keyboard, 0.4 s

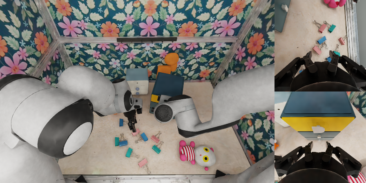R 156 745 463, 17 83 53, 96 0 -30, 51. L -22 801 397, 23 93 -30, -5 -29 -96, 67. Camera 889, -1 76 65, 100 1 0

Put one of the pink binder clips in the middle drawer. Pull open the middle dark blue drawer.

L> w1 k8 q29 j10
